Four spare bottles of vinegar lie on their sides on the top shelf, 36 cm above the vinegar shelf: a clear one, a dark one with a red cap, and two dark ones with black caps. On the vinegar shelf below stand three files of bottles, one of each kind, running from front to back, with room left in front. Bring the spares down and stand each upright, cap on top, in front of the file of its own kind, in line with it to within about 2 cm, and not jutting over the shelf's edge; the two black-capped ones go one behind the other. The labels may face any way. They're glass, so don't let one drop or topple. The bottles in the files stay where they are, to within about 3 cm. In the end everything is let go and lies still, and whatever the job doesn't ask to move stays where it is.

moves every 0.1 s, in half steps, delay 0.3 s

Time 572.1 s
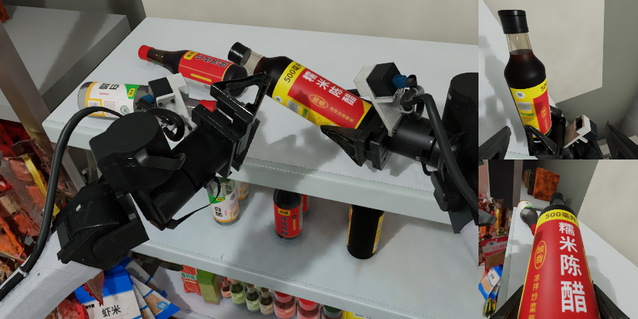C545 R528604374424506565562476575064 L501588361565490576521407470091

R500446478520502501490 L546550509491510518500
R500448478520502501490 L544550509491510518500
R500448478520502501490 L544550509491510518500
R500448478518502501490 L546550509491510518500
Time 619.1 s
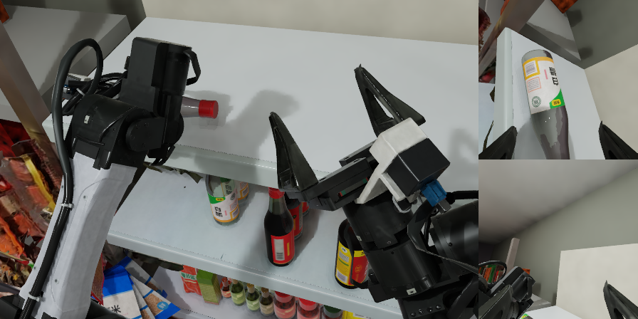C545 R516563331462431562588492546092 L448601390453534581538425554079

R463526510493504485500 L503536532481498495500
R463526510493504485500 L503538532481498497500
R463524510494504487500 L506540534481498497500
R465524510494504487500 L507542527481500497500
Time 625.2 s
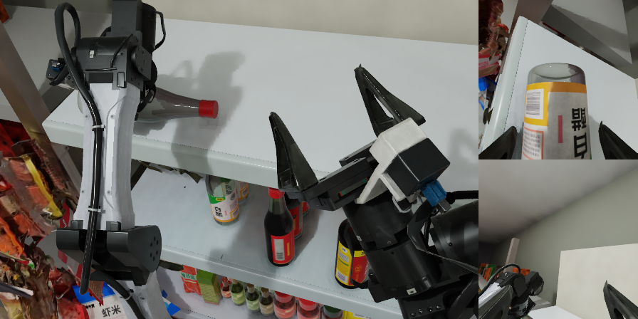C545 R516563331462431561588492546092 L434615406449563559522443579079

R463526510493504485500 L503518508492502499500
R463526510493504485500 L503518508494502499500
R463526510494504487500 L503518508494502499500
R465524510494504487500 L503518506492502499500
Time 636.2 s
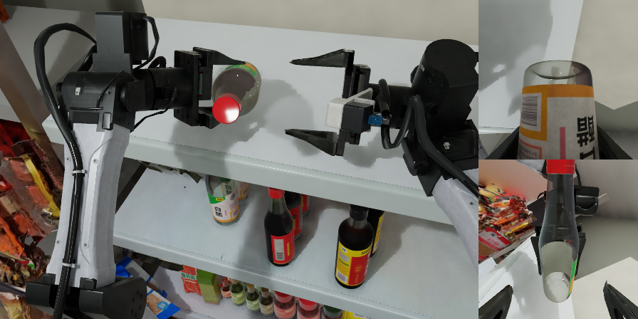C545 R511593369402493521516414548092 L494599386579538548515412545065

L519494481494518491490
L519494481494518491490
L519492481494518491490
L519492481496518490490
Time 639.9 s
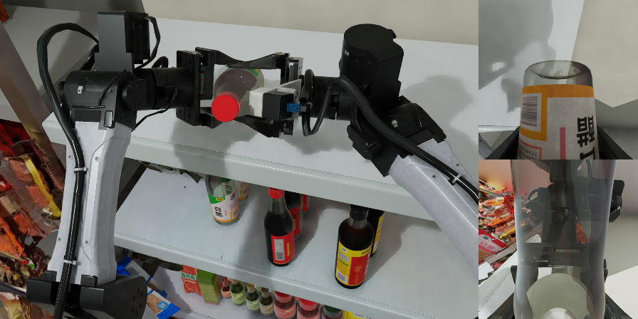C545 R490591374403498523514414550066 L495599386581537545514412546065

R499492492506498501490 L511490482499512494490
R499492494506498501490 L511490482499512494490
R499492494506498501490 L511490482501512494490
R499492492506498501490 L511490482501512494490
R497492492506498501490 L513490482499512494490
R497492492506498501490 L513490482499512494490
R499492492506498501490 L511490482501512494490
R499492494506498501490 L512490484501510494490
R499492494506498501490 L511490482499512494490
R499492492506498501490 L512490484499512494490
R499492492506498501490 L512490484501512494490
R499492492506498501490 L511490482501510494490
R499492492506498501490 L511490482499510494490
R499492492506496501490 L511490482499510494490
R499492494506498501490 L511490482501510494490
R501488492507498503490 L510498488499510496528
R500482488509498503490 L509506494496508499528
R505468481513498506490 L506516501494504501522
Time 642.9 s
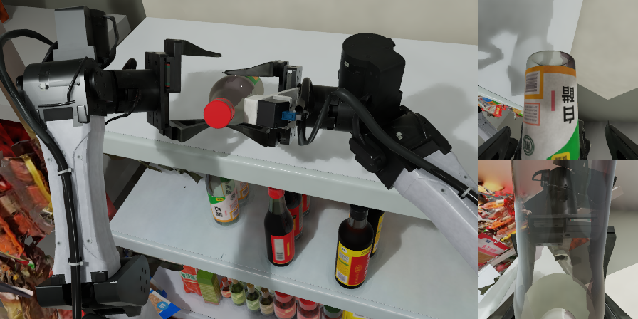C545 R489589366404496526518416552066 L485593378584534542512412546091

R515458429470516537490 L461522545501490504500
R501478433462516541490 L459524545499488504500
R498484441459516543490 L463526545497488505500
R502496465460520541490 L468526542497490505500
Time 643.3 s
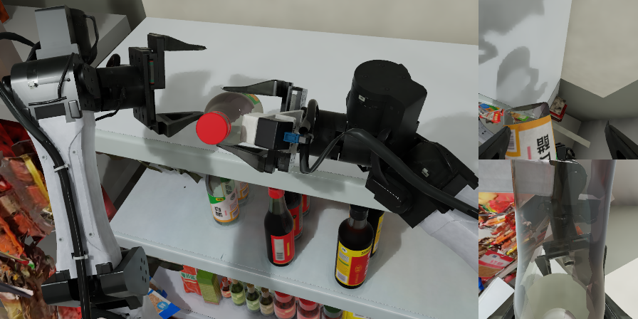C545 R487588352405492530526426562066 L479591381583530547509409541091

R506508487460524541490 L472526541495490505500
R514502500467526536490 L476530538493490505500
R515508508471526533490 L476530538493490505500
R516504512475526533490 L476532536490490504500
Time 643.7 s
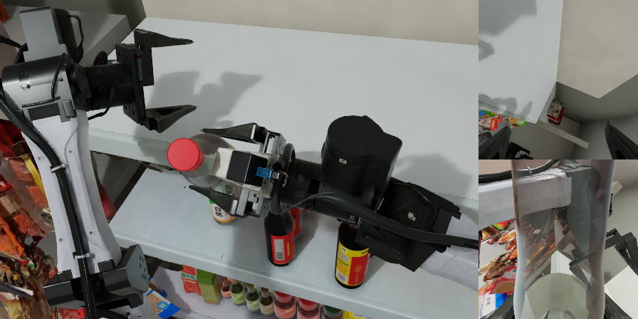C545 R477599344408490537536445575066 L476589382582526551507407537091

R512510514475524534490 L477532534488490504500
R514502510479520530490 L479534532487490504500
R509512515478520528490 L481534532487490504500
R505518519480522528490 L479532532488488504500
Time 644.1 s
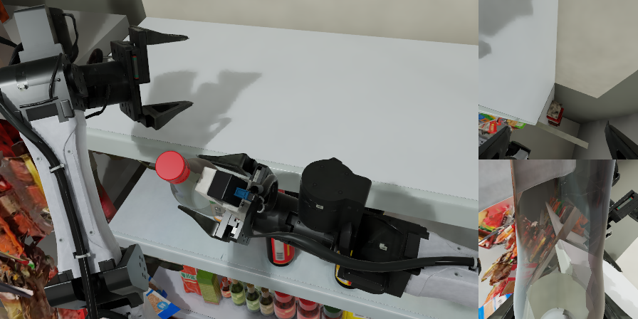C545 R475608346413490548547456576066 L475588383582525552506406535091

R504526522478522528490 L479532532488488504500
R507516517482518525490 L481532530487488504500
R507518519482520525490 L482534527484488503500
R509516519483520529490 L481532530486488502500
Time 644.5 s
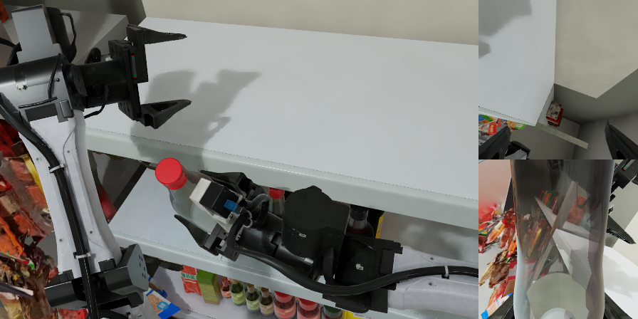C545 R472619349419492559557465574066 L474588383581524553506406533091

R508522521481522532490 L480530528486488502500
R509514517484518527490 L480532528484488503500
R507520519484520525490 L481534530484488503500
R508522521485522529490 L481532530487488504500
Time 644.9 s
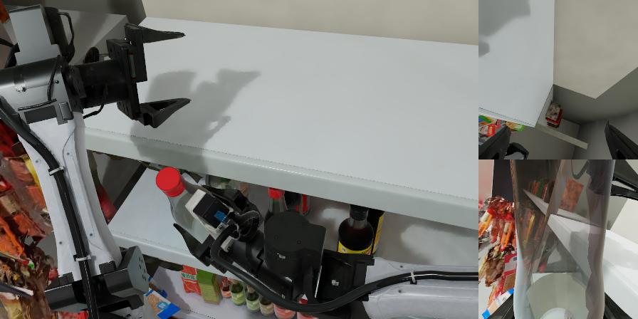C545 R471630353427495568567474570066 L474587383581523554505406533091

R506526523483524531490 L480530528487488504500
R509520519484520527490 L480530528488488504500
R509524519484520527490 L482528527488488504500
R510524521486522529490 L482528525488488504500
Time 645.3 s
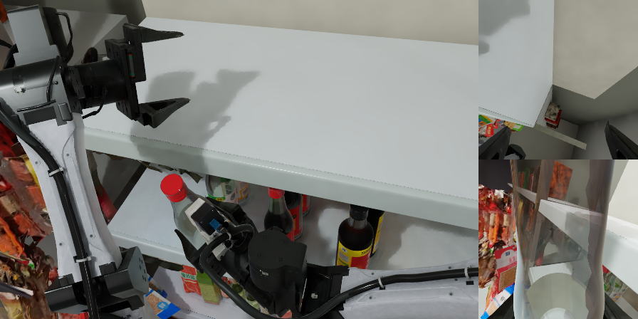C545 R469641358435498576575481563066 L474587383581523554505406533091

R508530523485526531490 L482530527487488504500
R509524517486522527490 L481530530487488504500
R509528519486522529490 L481530530487488504500
R510524521487524533490 L481528530488486504500
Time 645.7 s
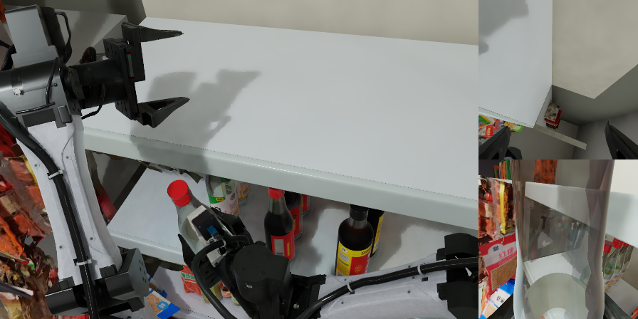C545 R469652362445501583583488555066 L474586382580523555504405532091

R508524521487526533490 L481528530488486504500
R507520519488524528490 L481530530487486504500
R505504517493522532490 L479534532485486505500
R503484516496520535490 L478536536485486505500
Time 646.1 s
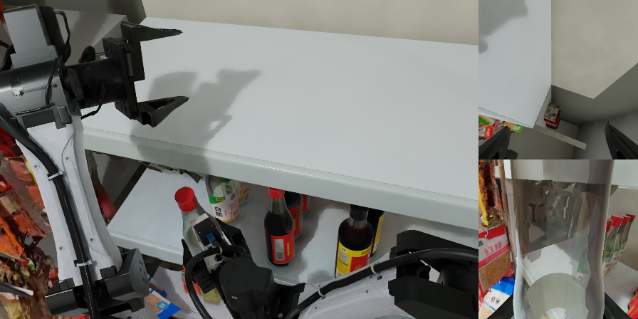C545 R469665366455506589589493546066 L474585382580522556504405531091

R502474514498518535490 L478536536485486505500
R500466512500516535490 L478534536485486505500
R496456511500514535490 L478534536487486504500
R494452511502514534490 L478534536487486504500
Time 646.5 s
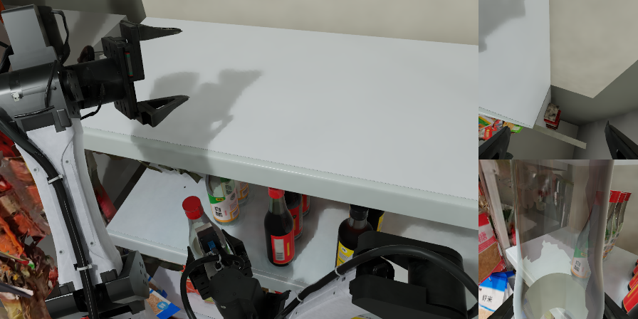C545 R470674368463510592593496538066 L474584381580521556504405531091

R492452511502514534490 L478534536487486504500
R492454511501512532490 L480536536485486505500
R494454511501512532490 L478538536485486505500
R493448509503510532490 L478538536485488505500
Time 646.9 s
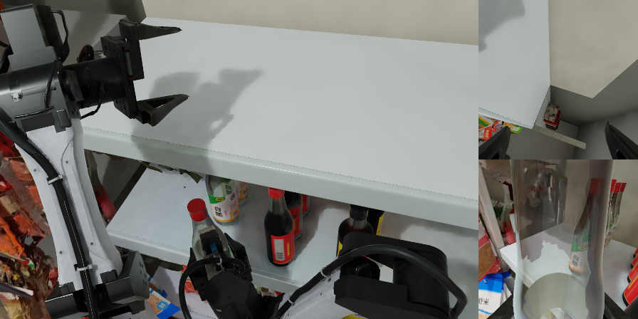C545 R470677369467510594594500533066 L474584381580521556504405530091

R493444507503508530490 L480538536485488507500
R495440505505508530490 L480536536487488506500
R495438505505506530490 L480534538489488506500
R495440505505506528490 L478536538487488506500
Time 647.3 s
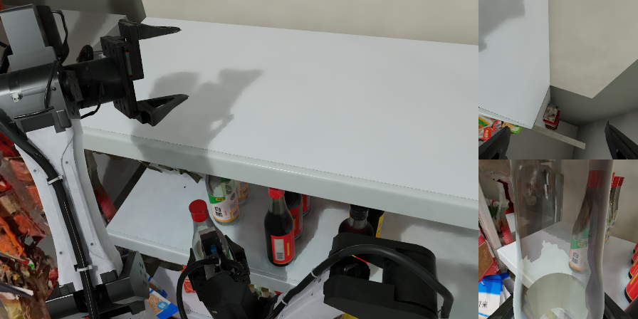C545 R470679370469510595595502531066 L474584381580521556503405531091

R495442505505506528490 L478538538487488506500
R493442505505506528490 L480538538487488506500
R495442505504506526490 L478536538487488506500
R493442505504506526490 L478536538487488506500
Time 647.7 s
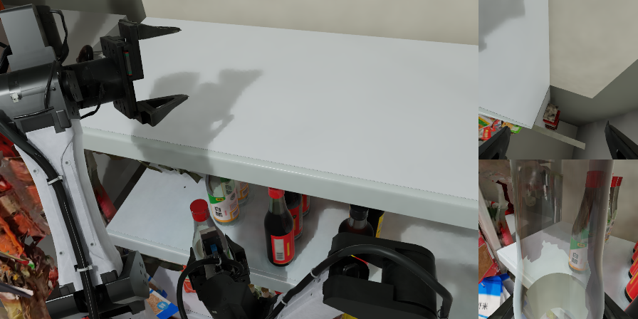C545 R470679370470510595595502530066 L474584381580521556503405531091

R493440505505506528490 L478536538487488506500
R493440505505506528490 L478536538487488506500
R495442505504504526490 L478536540487488506500
R495442505504504526490 L478538540487488506500
R492442503504504526490 L478538540487488506500
R492442503504504526490 L478538540487488506500
R495442505504504526490 L478538540487488506500
R495442505504504526490 L478538540487488506500
R494442503504504526490 L480536538487488506500
R492442503504504526490 L483530531490490504500
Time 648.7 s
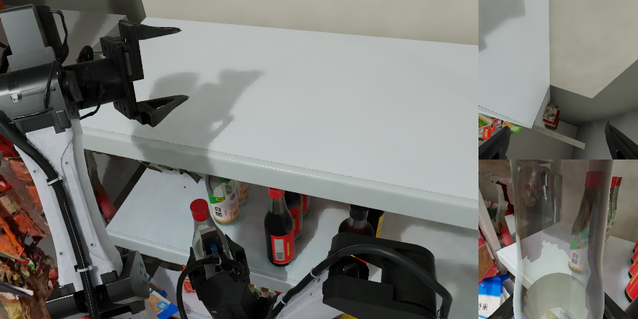C545 R470679370470510595595503530066 L474584381580521556503405531091

R492442503504504526490 L488518516494494503500
R495442505504504526490 L493510507496496503500
R495442505504504526490 L496504501
R494442503504504526490
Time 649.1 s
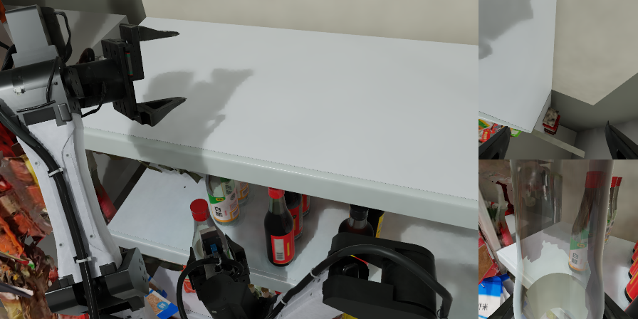C545 R470679370470510595595503530066 L472588385577525558503407536091

R492442503504504526490
R492442503504504526490
R495442505504504526490
R495442505504504526490
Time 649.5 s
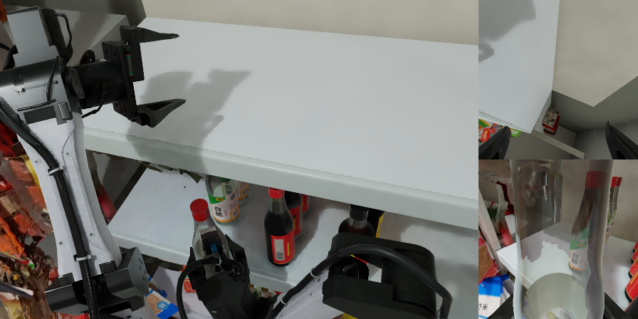C545 R470679370470510595595503530066 L472589385578526558503407537091

R495442505504504526490
R492442503504504526490
R492442503504504526490
R494446503504504524490
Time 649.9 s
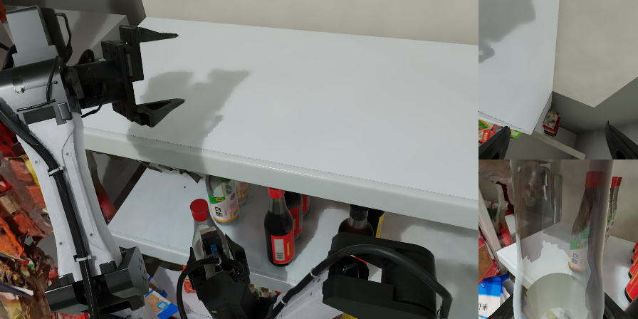C545 R470679370470510595595503530066 L471589385577526559504407537091

R498450502504504522490
R498452502504504522490
R498456502503504518490
R498460502503502516490
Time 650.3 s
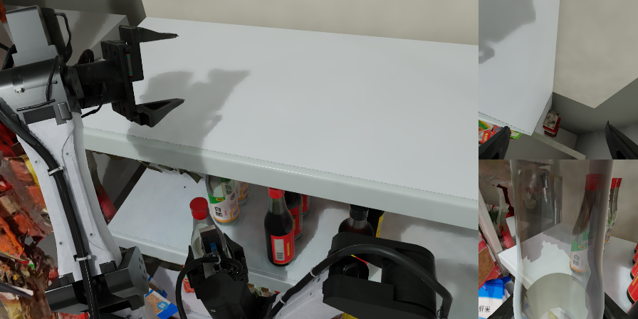C545 R470677370470509595595505529066 L471589386576527559504407537091

R498462500503502516490
R498462500502502514490
R498464500502502514490
R497470521502508510490
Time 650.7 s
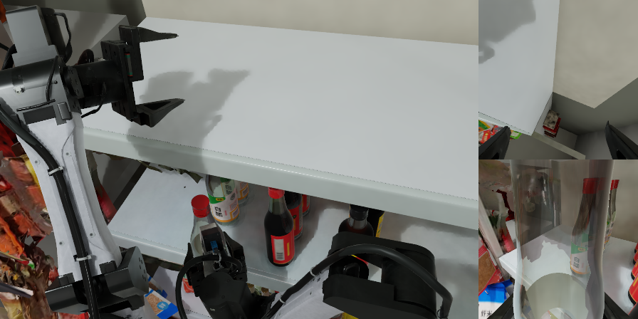C545 R469676371471508595596508528066 L471589386576527559504407537091

R496478539501516508490
R492478564501520506490
R498484584498524502490
R494488586498526502490
R483486580499526506490
R482488576501516508490
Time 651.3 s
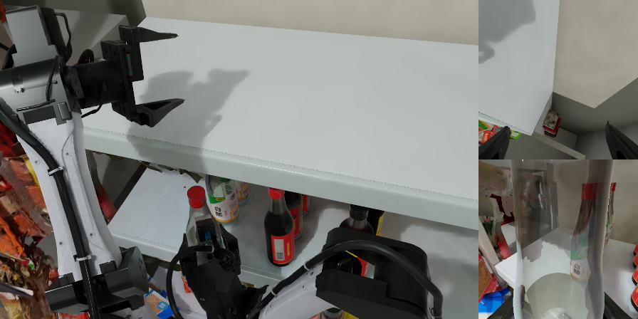C545 R468675380480509598598506520066 L471589386576527559504407537091

R490490575504504510490
R500494561503500508490
R500494547503498506490
R492494528503496504490
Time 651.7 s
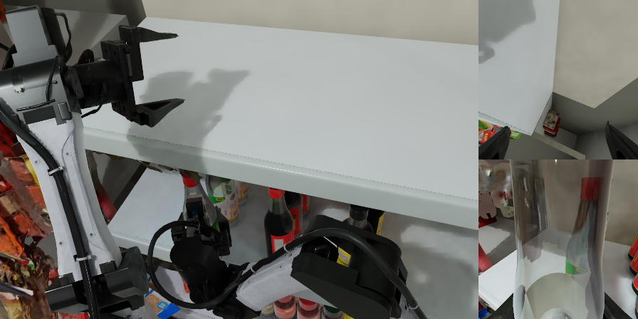C545 R465676390488510599599506512066 L471589386576527559504407537091

R485492521505494505490
R484500513503494504490
R488508512502494500490
R493526509497494494490
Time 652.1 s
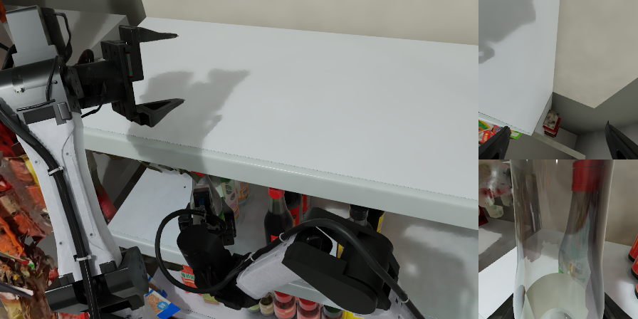C545 R467680396489510599599507511066 L471589386576527559504407537091

R497538507494494491490
R500546502494494487490
R502552500491494485490
R504542499494496487527
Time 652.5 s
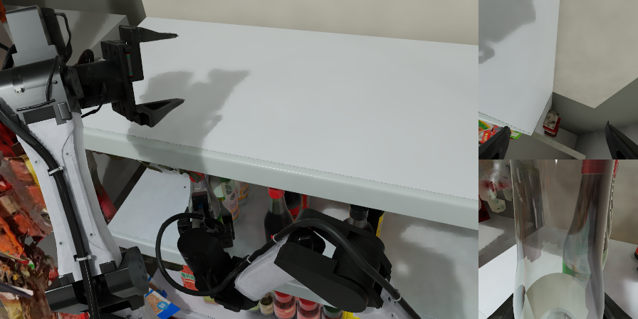C545 R466684397487512599599504512066 L471589386576527559504407537091

R504540501494496489527
R504542501494496489522
R506550501491496485500
R509552494491496485500
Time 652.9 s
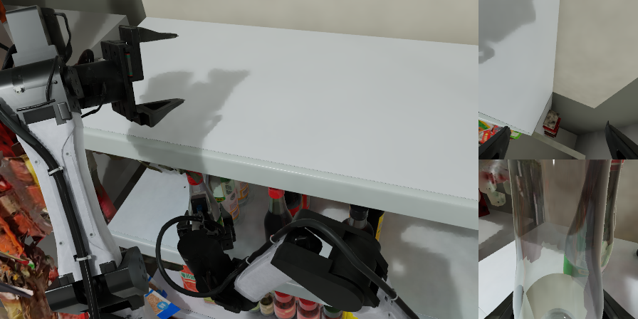C545 R465685397487511598599504513091 L471589386576527559504407537091

R512552488491496483500
R519552466491496483500
R526552447491498481500
R534548421491498483500
R530532412492498487500
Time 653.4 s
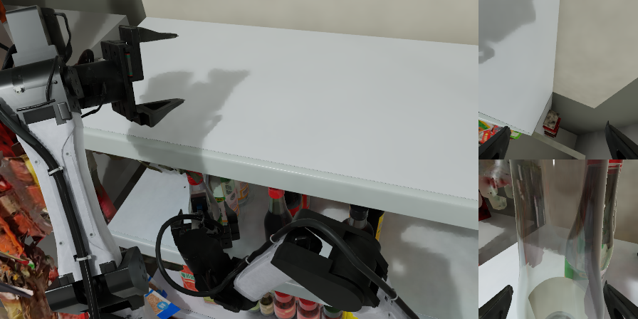C545 R465685397487511599599505513091 L471589386576527559504407537091

R529526428492500489500
R533522444494498491500
R537524453494494491500
R535526456494492489500
